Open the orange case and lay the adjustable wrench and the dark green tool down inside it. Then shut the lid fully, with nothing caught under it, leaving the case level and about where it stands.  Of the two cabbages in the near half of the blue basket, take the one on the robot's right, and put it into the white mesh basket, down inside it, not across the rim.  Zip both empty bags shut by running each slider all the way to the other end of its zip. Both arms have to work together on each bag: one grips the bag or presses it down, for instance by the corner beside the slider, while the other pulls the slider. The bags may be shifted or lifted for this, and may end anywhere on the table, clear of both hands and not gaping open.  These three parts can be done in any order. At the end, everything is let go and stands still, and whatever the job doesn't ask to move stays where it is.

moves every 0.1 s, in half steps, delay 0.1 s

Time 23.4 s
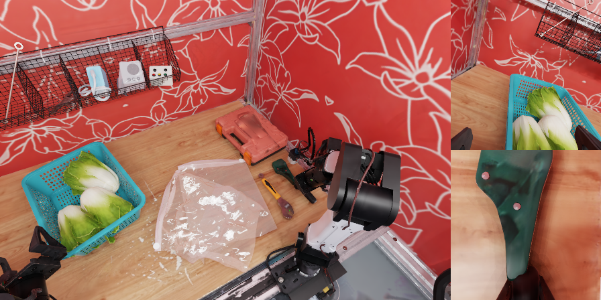C549 R566690374481591536588500547022 L388636304440502580574463557095

R494500499
R496500497
R496500497
R496500497
R496500497
R499500496
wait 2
R498500498
hold
R499500496500500502520
R499500496500500502520
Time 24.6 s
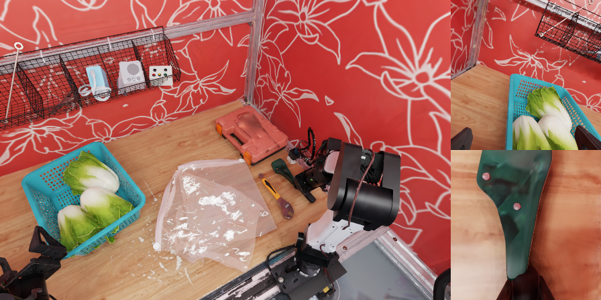C549 R565690374480591537588501547024 L388636304440502580574463557095

R500500498498500500518
R510500500499502494500
R512500500497502493500
R514500501500502492500
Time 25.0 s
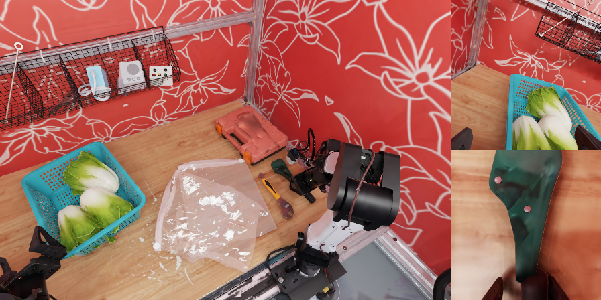C549 R564690373476590537588504548041 L388636304440502580574463557095

R512476500500502492500
R512452500499502494500
R512422502499502494500
R509402508
R494404509
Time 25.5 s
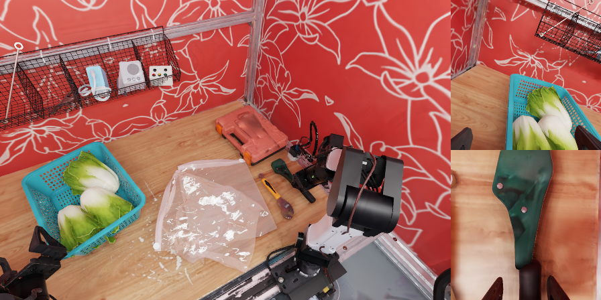C549 R565681375479590537588501548041 L388636304440502580574463557095

R480414507
R456442516
R442460530
R438474537
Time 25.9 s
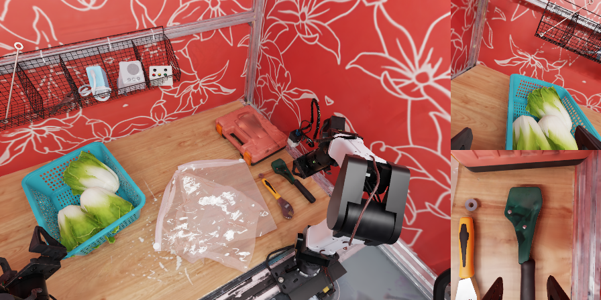C549 R558670379478591536587501550041 L388636304440502580574463557095

R440482548498508500500
R443486556498510498500
R440484562502510498500
R440480568505510497500
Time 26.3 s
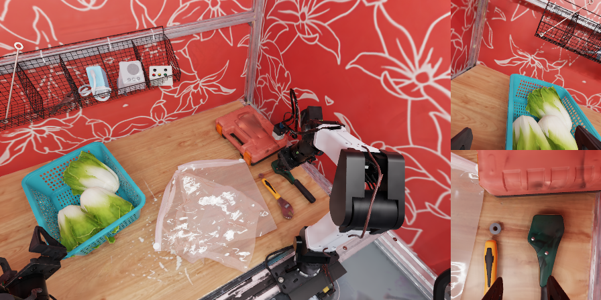C549 R548669384477592533586503551041 L388636304440502580574463557095

R440476572507510497500
R439476574507510497500
R437476574509510498500
R436480571509508498500
